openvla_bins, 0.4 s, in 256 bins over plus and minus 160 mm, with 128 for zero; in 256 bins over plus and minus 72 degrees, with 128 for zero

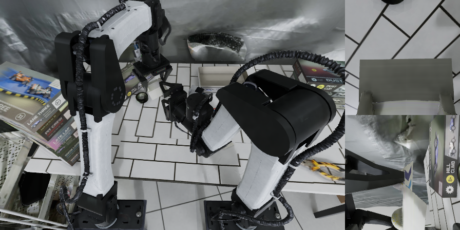R -31 -75 607, -58 -61 54, 4 64 76, 80. L -64 -109 622, 2 62 78, 82 -45 34, 68. Camera 580, -2 -62 -79

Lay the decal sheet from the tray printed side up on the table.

120 120 135 129 128 129 218 128 128 128 128 128 128 176
